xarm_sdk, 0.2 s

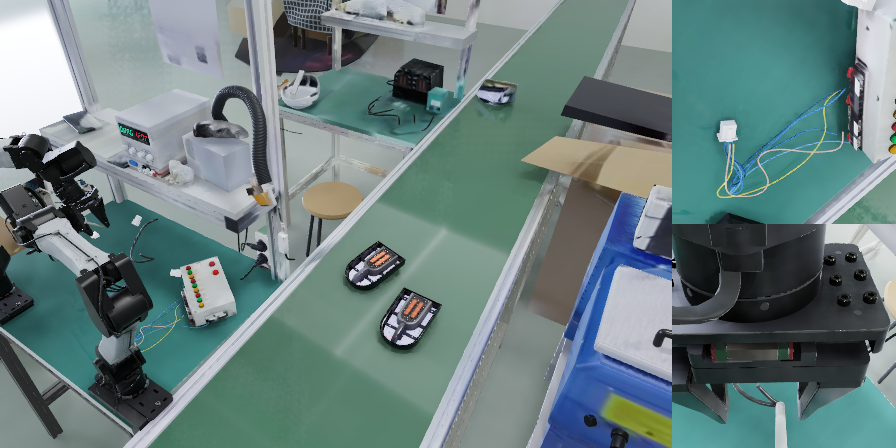R 141 -4 307, 72 51 -47, 69 -62 38, 24. L 204 37 228, 13 -41 -90, 70 -60 38, 47. Camera -316 -1040 1018, 67 43 -60, 54 -84 1
right.set_servo_cartesian([140.7, -3.6, 306.6, 141.3, -52.8, 80.5])
right.set_gripper_position(213)
left.set_servo_cartesian([203.7, 37.0, 227.8, 157.4, 12.4, 44.2])
left.set_gripper_position(422)

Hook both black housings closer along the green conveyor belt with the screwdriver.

right.set_servo_cartesian([145.9, 6.9, 293.8, 140.8, -51.0, 82.0])
right.set_gripper_position(0)
left.set_servo_cartesian([203.6, 37.0, 227.8, 157.3, 12.4, 44.1])
left.set_gripper_position(430)
